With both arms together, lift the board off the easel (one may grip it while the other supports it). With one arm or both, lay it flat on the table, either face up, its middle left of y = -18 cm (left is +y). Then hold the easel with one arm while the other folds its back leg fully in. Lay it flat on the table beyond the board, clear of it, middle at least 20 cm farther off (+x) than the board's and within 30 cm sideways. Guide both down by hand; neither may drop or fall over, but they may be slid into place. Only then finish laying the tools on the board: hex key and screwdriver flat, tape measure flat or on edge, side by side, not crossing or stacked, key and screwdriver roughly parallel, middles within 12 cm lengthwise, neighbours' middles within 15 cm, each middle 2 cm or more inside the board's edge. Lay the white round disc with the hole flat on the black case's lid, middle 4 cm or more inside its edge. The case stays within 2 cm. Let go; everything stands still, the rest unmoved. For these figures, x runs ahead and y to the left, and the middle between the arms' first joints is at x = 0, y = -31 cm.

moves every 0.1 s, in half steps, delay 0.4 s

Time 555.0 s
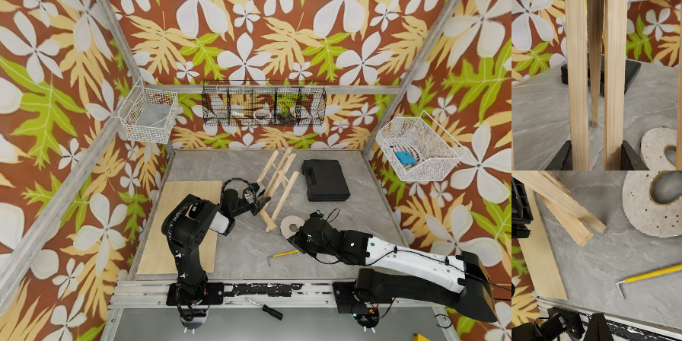C550 R533689323446576536571564471000 L517689371585514551551502414038

R476478568502478532500 L474458517500530500490
R478462574508478535500 L468454518504538498490
R479452576514478538500 L468450514506548497490
R493448582520480538500 L475450509510554497490
R503450581522480539500 L477460505508556497490
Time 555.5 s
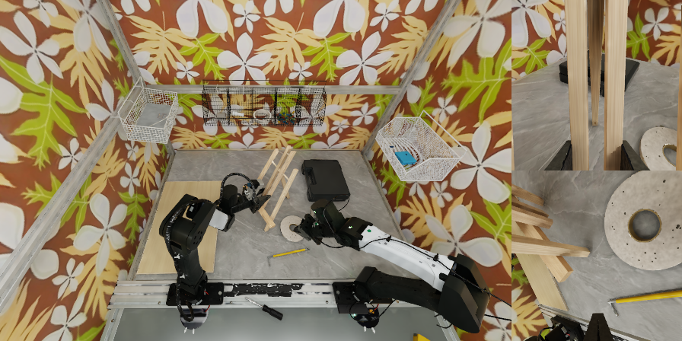C550 R540694335444578529568563463000 L515688374586517547548498412038

R508452575522480535500 L480478496504552498490
R512450572526480535500 L488490485502540498490
R516450568528480533500 L495494475500528498490
R517454566530482534500 L501496474502520496490
R510458568532482534500 L502492482504514496490
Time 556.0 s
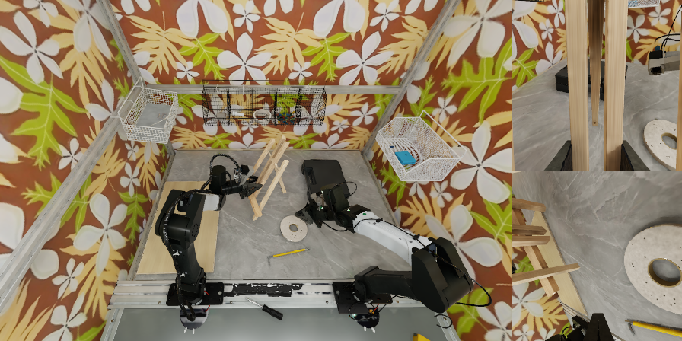C550 R543692352432567529557574464000 L508680382595515528529499404038

R488462571534484538500 L501486488506510497490
R474466573534486538500 L499486490506510497490
R466464571532488538500 L499486494506508497490
R469458559529490531500 L498486498504504496490
R474452551529490529500 L498490500
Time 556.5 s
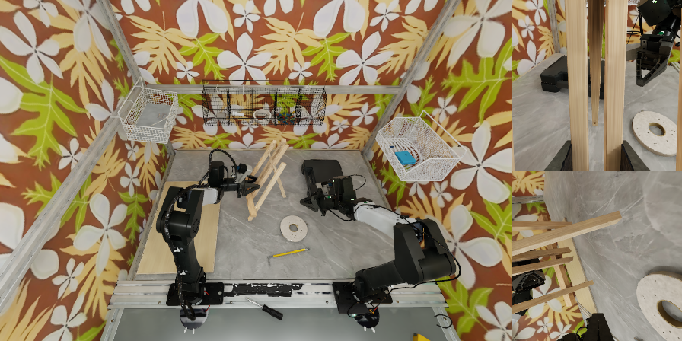C550 R549691366422553533544585470000 L507681380597516517518497402038

R477450544527492525500 L498494502
R480458534522492523500 L498496502
R481464526518492518500 L500496502
R483466522516492516500
R486470521517492514500
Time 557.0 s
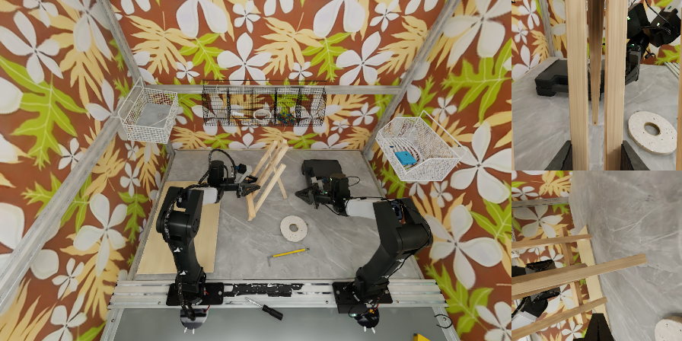C550 R546693377414536535531593479000 L507680379598514513514499401038

R486474519515494514500
R486476517515494514500
R486476513513492512500
R489474507513492510500
R490472501511492507500
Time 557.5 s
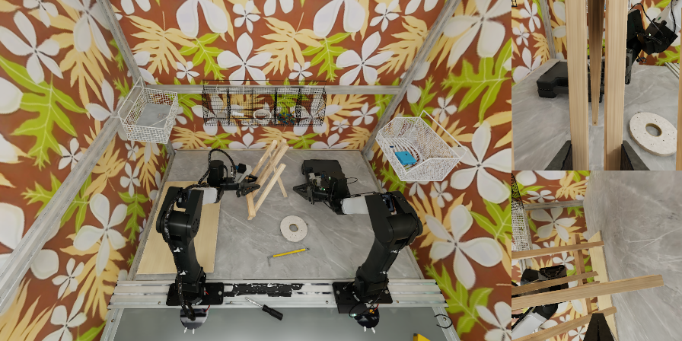C550 R544692383411528537523596484000 L507679379598514514514500401038

R492476497511492505500
R493480495509492505500
R493480495510492503500
R494484497508494503500
R496490498504496502500
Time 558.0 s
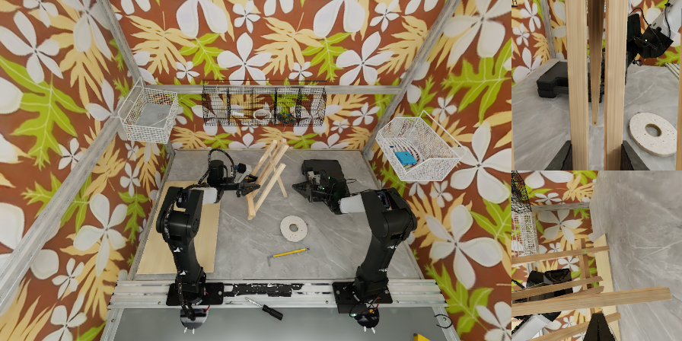C550 R543691385411523538519597486000 L507679379598514514514500401038

R498494500
hold
hold
hold
hold
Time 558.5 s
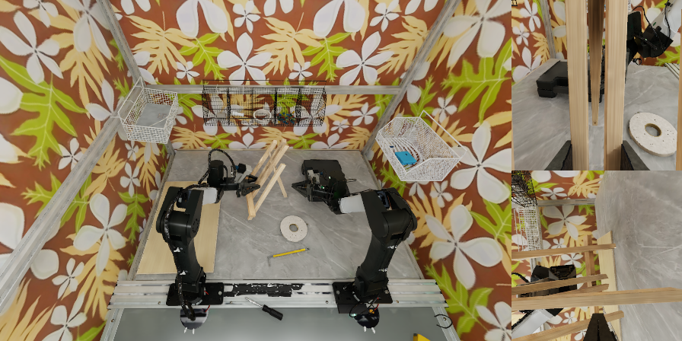C550 R543689385409520536518598490000 L507679379598514514514499401038

hold
R478514500
R456526501500498500500
R432534498
R424532497
R426522500504506498500
R427510504504508498500
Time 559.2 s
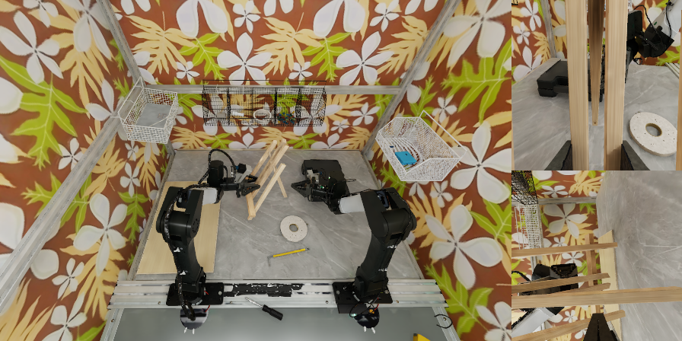C550 R541689384408520535518598490000 L507679379598514514514499401038

R427506508504510500500
R427506508504512500500
R425502506502512500500
R425496504502512500500
R431488506502512500500
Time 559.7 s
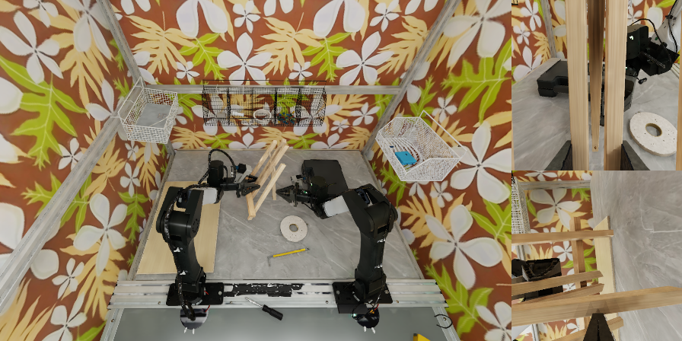C550 R523696380407521530519598490000 L507679379598514514515499401038

R431486506502512498500
R431488506498512498500
R451496508496512496500
R469500505496508498500
R482498498 L511500491
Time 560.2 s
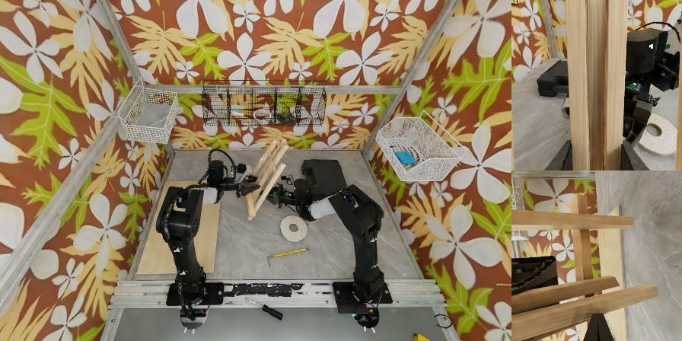C550 R506694378407519530518598493000 L507679379598514514515499401038

R512490483500500500514 L511500489500506500490
R539480472502498500505 L511500491
R565472459 L509500493
R562458467508496503500
R566434465520496500510 L485500508
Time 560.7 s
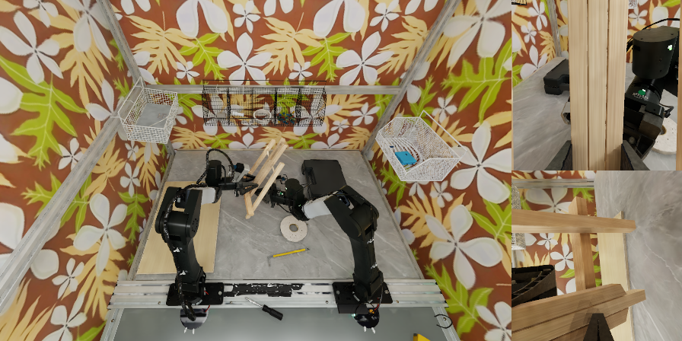C550 R500694380409522536519598490001 L505679381597514517517500402038

R570424452529492493510 L485498510
R576420434534488486515 L487498509
R576420430534488482510 L493498507
R554456452524492483506 L498498504
R532498467510494485500
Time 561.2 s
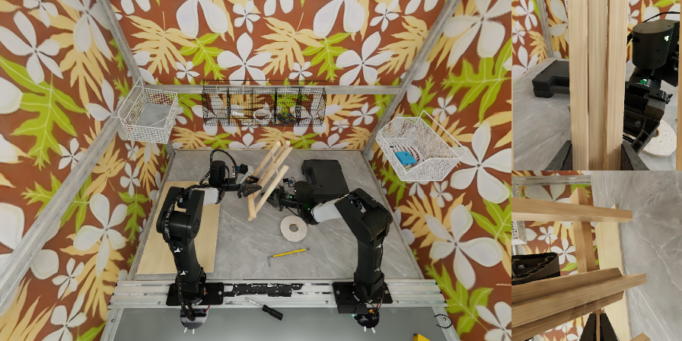C550 R509692373409523534521597489007 L508679378598514513513499401038

R516532484500496486500
R515538490495500487500
R515530492497500492500
R515526494497502492500
R511520495497502494500
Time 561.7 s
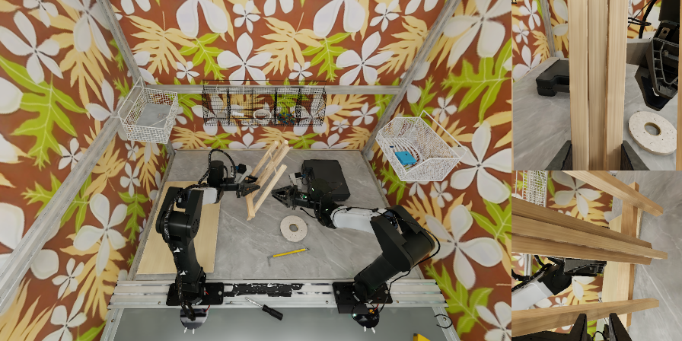C550 R518676364408520533524597509019 L507679379598514514514499401038

R506506499
hold
R502494502
R502492500
R500492500
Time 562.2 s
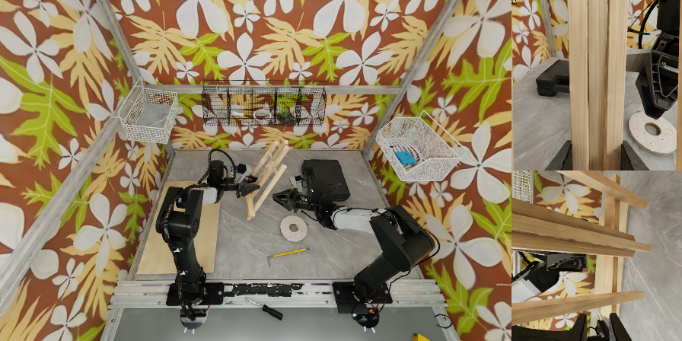C550 R520681363409525532529596507019 L507679379598514514514499401038

R500492502
R500494502
R500496502
R500496502
R500496502
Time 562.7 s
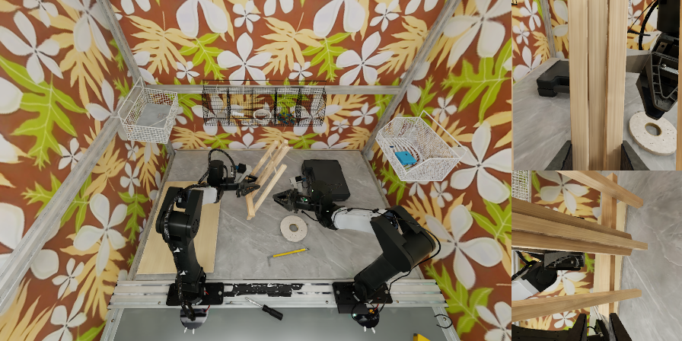C550 R520681363409526532529595507019 L507679379598514514514500401038

R500496502
R509502489503496492505 L498506504497492506490
R521510478506492483505 L495510509493486511490
R539520460510486469509 L490518517488474521490
R548538447509480459507 L485518522485464528490
R554554434506476450511 L485518524484460532490
R557566426502474446508 L483520526484456534490
R555570426500472444510 L483528526482456536490
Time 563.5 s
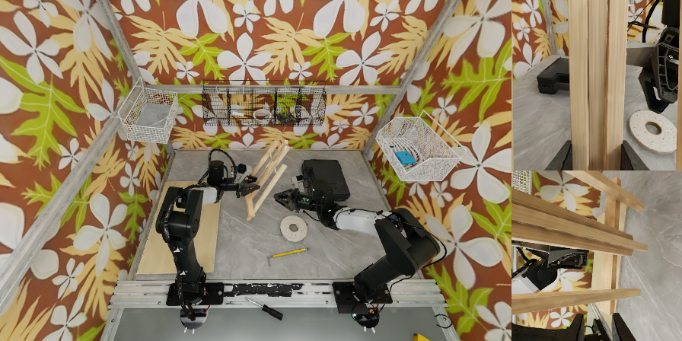C550 R522679362410528533533594510025 L506681380597517516516497401038

R552564429502472444507 L483532524482456538490
R541556442502472444508 L481530526480454538490
R531546455506472444505 L477526528480454538490
R520542466508474445507 L477524528482452536490
R514542467508474445505 L473524527482452536490
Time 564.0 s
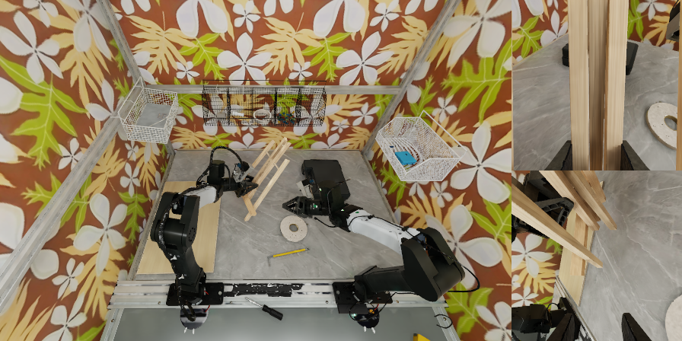C550 R532685352417550526555580522042 L503684384587536534539493408038

R512546469506474444506 L471526525482450536490
R515548474505476442500 L469524525482450536490
R517548476505478442506 L469524527482448534490
R519548476505478442505 L469528529480448532490
R519546476507478442506 L468536531479444526490
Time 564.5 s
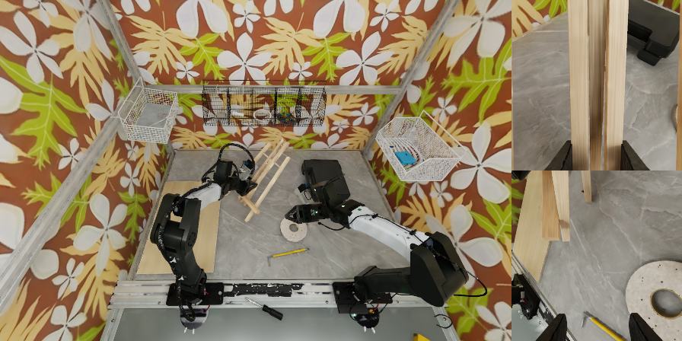C550 R536690345433572519573558537053 L501690389567558546560493421038

R519544478507480442500 L470548531476442519490
R520542480507480442506 L469556529474440515490
R520538482507480442505 L471558527475438511490
R522534484506482446505 L473552527477438511490
R522532484505484452500 L473548527479436510490
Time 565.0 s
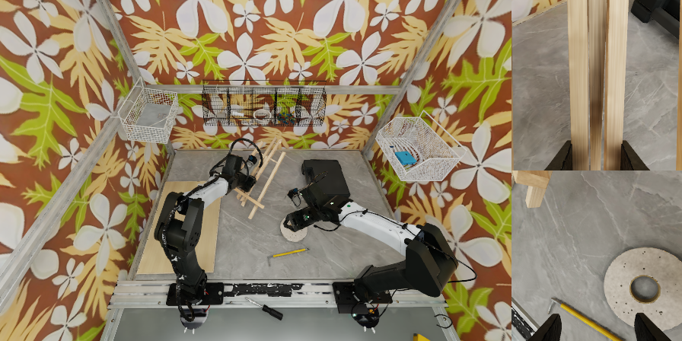C550 R536697341456588517580530552062 L499692394544572554579497439038

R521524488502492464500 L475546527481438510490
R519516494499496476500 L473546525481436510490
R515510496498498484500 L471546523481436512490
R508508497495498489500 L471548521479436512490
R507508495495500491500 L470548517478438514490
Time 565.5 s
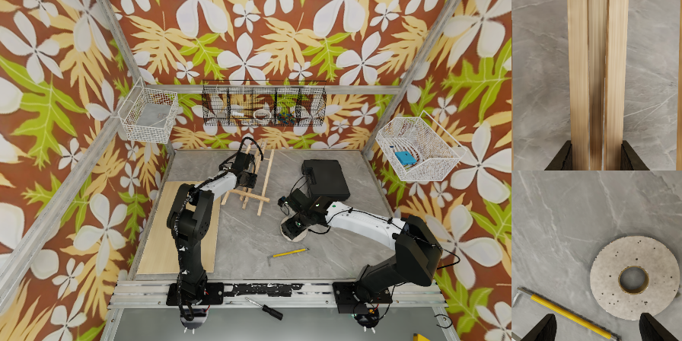C550 R537702338480596519578504563069 L497700400524582552594493467038

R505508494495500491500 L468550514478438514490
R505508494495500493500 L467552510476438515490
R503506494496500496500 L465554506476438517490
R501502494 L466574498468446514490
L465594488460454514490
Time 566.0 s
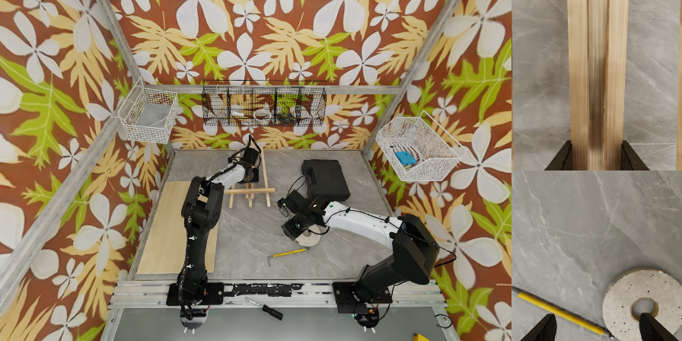C550 R538703338485597520577499563069 L496706407508588547600491500038

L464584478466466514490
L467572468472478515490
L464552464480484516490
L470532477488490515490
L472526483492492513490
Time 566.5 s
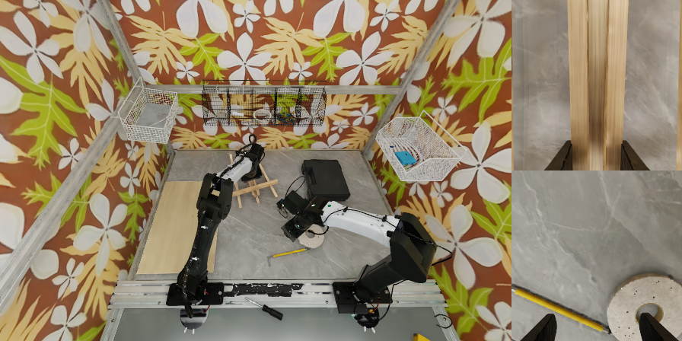C550 R539704337488598518577498564069 L496715414498594535595492529038

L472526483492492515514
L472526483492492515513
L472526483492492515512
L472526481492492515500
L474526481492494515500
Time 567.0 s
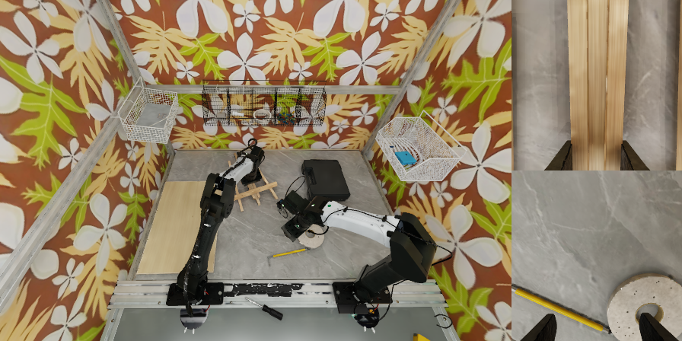C550 R539704337488598518577498564069 L495720412496596528594494533038

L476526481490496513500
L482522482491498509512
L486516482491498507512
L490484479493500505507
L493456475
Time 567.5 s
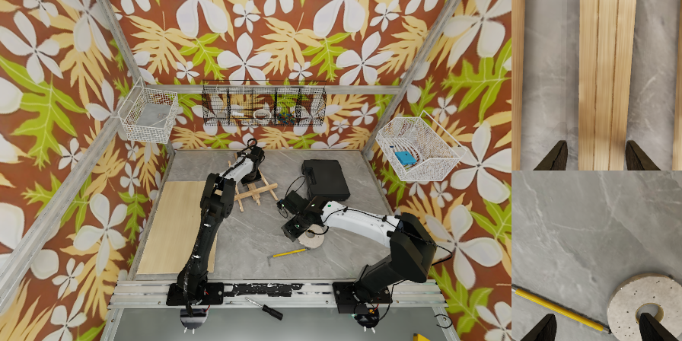C550 R539704337488598518577498564069 L493720412493595529593496536050

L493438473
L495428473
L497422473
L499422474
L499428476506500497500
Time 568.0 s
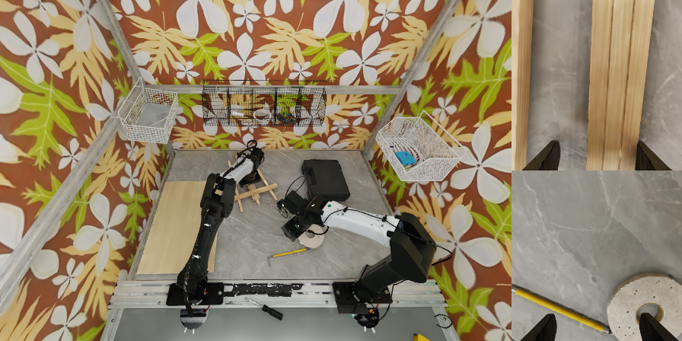C550 R539704337488598518577498564069 L491721410489596525593501537062

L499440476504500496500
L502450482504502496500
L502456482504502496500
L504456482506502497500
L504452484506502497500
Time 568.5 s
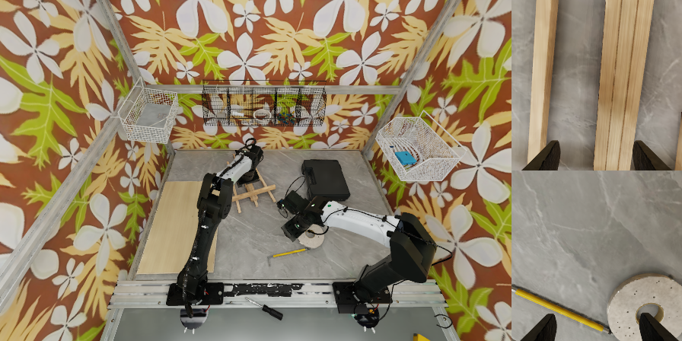C550 R539704337488598518577498564069 L489714405487596523592503538062

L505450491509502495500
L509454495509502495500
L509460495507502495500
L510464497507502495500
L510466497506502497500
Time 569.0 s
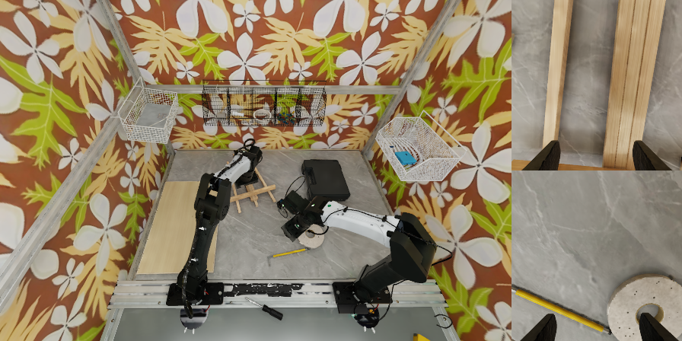C550 R539704337488598518577498564069 L487712402486597522592504539062

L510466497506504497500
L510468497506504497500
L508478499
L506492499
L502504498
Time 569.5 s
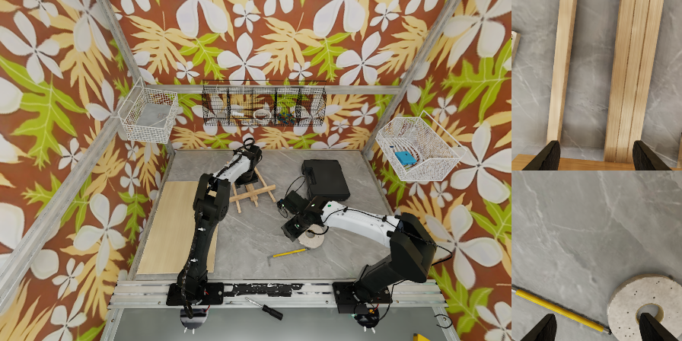C550 R539704337488598518577498564069 L487711402487597522592504539062

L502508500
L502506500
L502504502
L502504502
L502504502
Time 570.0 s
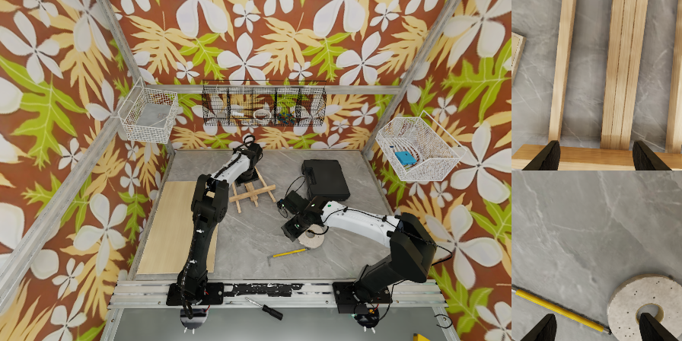C550 R539704337488598518577498564069 L488706401488596525592501538062

L502504502
L502504502
L502504500
L502504500
R521512494500504500500 L500504500
R540522488500508500500 L500504500
R563534479500514500500 L502504500
R575538474498518500500 L502504500
R573536480500520500500 L500500482498506500500
R566536483502518500500 L498496464496514502500
R545532491502514502500 L495488437494524501500
R527528497502508502500 L496464425496532500500
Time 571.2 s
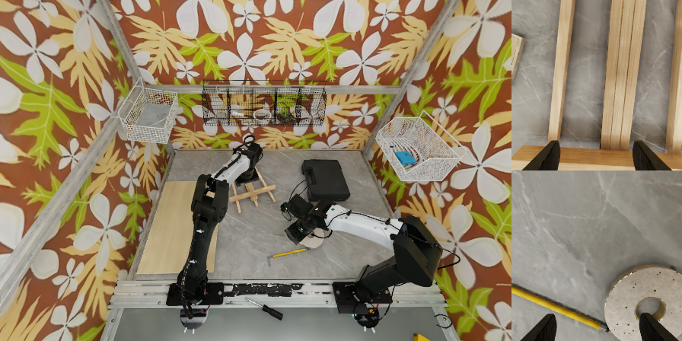C550 R544707335489598518579498561069 L488706401488596526593501538062

R509524505 L498446425502536498496
R504526504 L502444428504540496500
R506532501 L500454426502540498495
R508536499 L499464421498542500500
R510538497 L497468421496540500500
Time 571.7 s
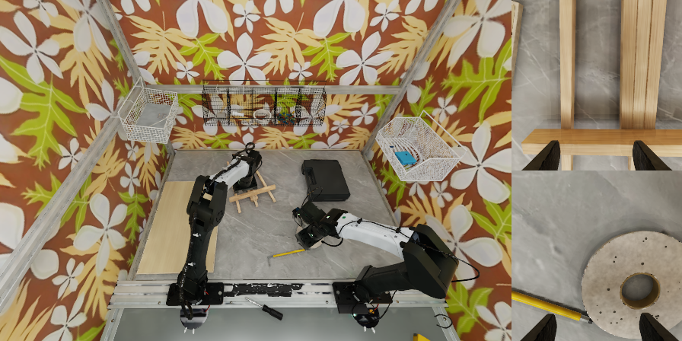C550 R553713332490598519584498555069 L487709390488597520596506527061

R508536499 L497468419496540500500
R510534499 L497468417496540500500
R510534497 L496468413496542502500
R510532497 L494470411494542501494
R511532495 L492472409494542503494
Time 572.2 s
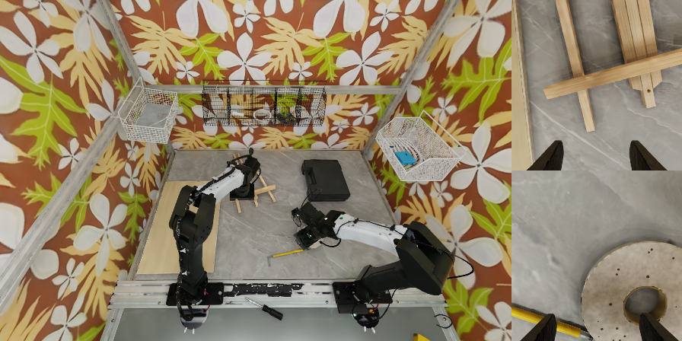C550 R552716333489597520584498555069 L487702374493598520600506502056

R513526495496502496483 L491474406492540503495
R513520493496502496483 L489476404492540503500
R513516491496502496460 L487478404490540503500
R513514491496502498460 L487478402489540505500
R513492493496502498460 L498484409489540505500
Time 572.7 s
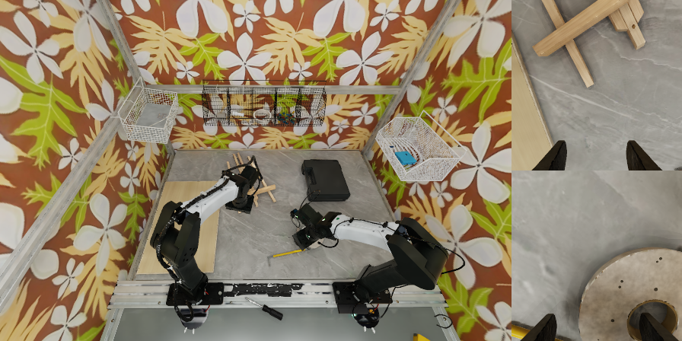C550 R552720334488597521584498554065 L487697357498598519597507476051

R515472496496502498460 L508492416489540505500
R519448508496504498460 L530504431487540505495
R519426524498506500490 L545514445487540505495
R519420542500508500490 L562520455489540505500
R523426547498508500490 L569526464489538507500
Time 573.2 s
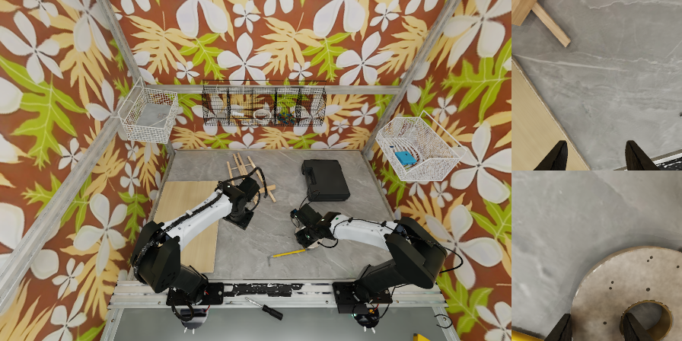C550 R552720334489597520584498554043 L487693340501599516587507451050

R529436544496506498490 L576524470489538505500
R531442542494506495490 L583516477492538499500
R530446540493506495490 L585514479494538497500
R528448541493506495490 L585514477494538499500
R529456546492506497490 L585518475492540499500
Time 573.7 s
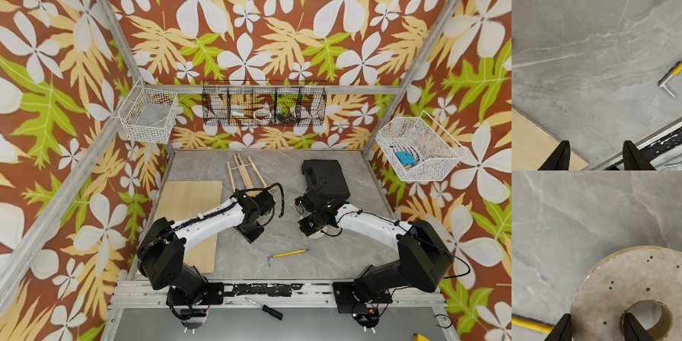C550 R555707343490597523588498547043 L497697329499600508569507428045

R531466550492506497490 L583518475492540499500
R534484556492508497490 L582518473492540501500
R533496560492508497490 L582518473492540501500
R531500566494508499490 L571516474492536501495
R528500570496510500490 L557514476490530501495
